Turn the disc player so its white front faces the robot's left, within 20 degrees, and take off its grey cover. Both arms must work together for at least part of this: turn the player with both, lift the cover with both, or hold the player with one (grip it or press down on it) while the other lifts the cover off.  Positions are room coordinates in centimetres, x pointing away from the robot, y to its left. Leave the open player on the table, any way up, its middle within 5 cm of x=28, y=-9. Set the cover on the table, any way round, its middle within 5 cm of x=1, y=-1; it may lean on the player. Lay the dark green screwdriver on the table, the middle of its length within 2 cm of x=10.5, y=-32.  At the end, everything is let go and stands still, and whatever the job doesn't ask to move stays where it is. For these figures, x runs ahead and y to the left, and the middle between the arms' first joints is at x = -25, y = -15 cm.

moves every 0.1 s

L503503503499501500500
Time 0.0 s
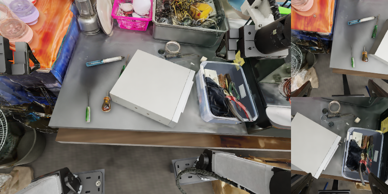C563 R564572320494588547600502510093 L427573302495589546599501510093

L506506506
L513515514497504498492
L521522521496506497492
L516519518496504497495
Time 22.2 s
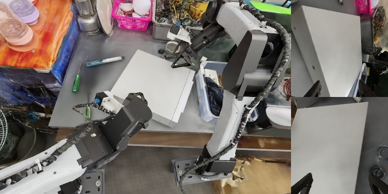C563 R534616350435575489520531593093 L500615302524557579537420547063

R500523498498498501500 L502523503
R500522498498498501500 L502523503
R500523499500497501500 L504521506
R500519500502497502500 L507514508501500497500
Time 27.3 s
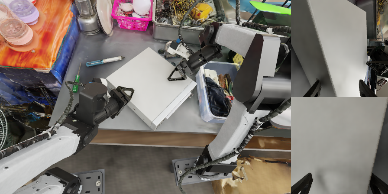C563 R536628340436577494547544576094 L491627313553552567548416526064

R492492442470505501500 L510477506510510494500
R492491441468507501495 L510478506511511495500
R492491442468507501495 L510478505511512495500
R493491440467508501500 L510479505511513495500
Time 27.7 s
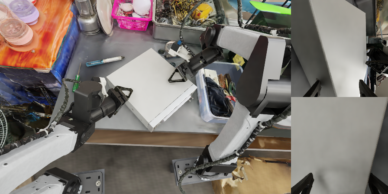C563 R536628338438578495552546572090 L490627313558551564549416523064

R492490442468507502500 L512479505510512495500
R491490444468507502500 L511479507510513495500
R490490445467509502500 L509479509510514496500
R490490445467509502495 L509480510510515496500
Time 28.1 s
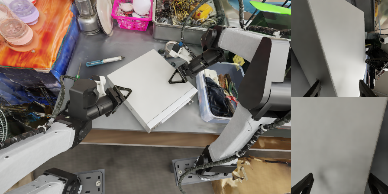C563 R537628336438578495555548568090 L489627313562549561549415518064

R490490445467510502500 L509480510509515496500
R489490447469507503500 L510480509509512497500
R488489450471505504500 L511480508508509497500
R487489452473503505500 L512480506508507497500
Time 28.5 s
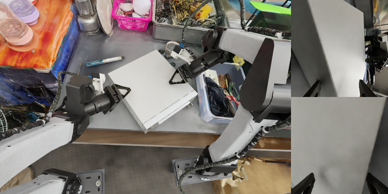C563 R538629334439579494560551561086 L488627314566548557550414514064

R487489452473503505500 L512480506508506496500
R487489452474503505500 L512480506508506496500
R487489452474502505500 L512480506508506496500
R487489452474502505500 L512480506507506496500
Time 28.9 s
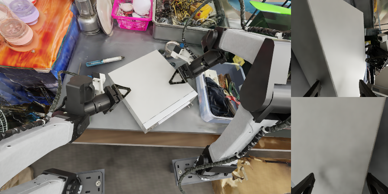C563 R538629334439579494561551560086 L488627314567548557550415514064

R487489453474502505500 L512480506507506496500
R487490453474502505500 L512480506507506496500
R488489450472504505500 L513481506507509495500
R489489447470506504500 L514481505507513495500
R490489444467509504500 L513482506507516495500
R490489443466511504500 L513482507507518495500
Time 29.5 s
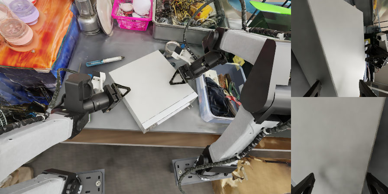C563 R538629333439579494564553556086 L488627315570547553550414511064

R490489444465513505494 L513483507507520495500
R489489445465513506494 L513484507507521495500
R487488447468513507495 L513484506507520495500
R485487448471512507500 L514485503506519495500
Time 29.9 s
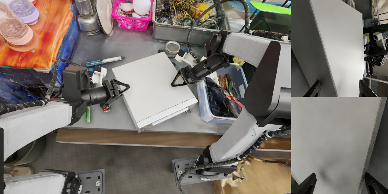C563 R540629329440579493569557545081 L487627318576546546550413506064

R484487452474509508500 L515485500506516495500
R483486458477506508500 L515485498506513495500
R482486463479504509500 L515485497505511495500
R482486464480503509500 L515485497504510495500
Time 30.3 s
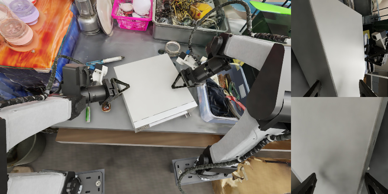C563 R541629326440579492572558538080 L487627319578547542551414501064

R482486464480503509500 L515485497504509494500
R482486464480503509500 L515485497504509494500
R482486464480503509500 L515485497504509494500
R482486464480502509500 L515485497504509494500
R484487476485502508500 L513489497501508494500
R487487487489502507500 L511492497498507494500
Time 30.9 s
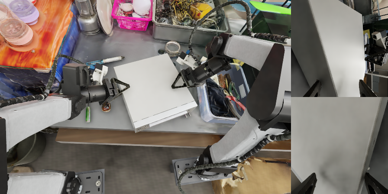C563 R541629326440579492572558537080 L487627319578547542551414501064

R489488498493501505500 L510495496496506494500
R491489508497501504500 L509498496494505494500
R491489508499500504500 L508498496495505495500
R497491509501500502500 L504500496495503496500
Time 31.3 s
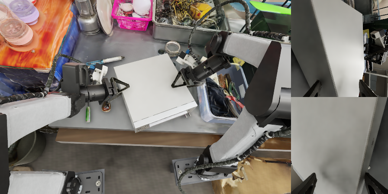C563 R541629327440579490573560534080 L487627319579546540549413503064

R502493510503500501500 L500502497496502498500
R500494514 L500503492497502496488
R499495518503500501500 L501504487497502494488
R498496520504500501500 L503503483498503492493
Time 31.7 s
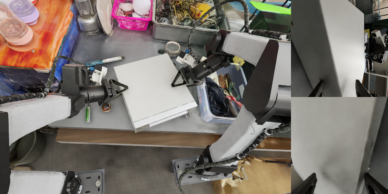C563 R540629328440579488572560534080 L486628318580546540548413504053

R498496521504500501500 L505500482499504491500
R499496518504500501500 L503498485500503491500
R499496519504501501500 L503496488501502492500
R499497517503501500500 L502496488500502492500
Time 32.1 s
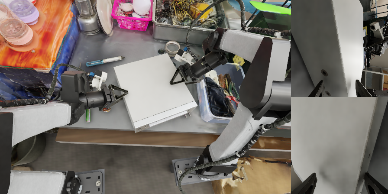C563 R539630331439578488572561534080 L487630314582541539544410503053

R499497515503501501500 L503495492500502493500
R500497513 L504495495500502495500
R500496511503501501500 L504496496500502496500
R501496510503501501500 L503498495498502497500
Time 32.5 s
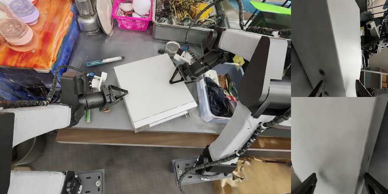C563 R539630332439578488571561534080 L487629314583538540542409500053

R501496510503501501500 L503499494497502497500
R501496509 L503500493497502497500
R501498506 L503500493497502497500
R502499504 L503500494497502497500
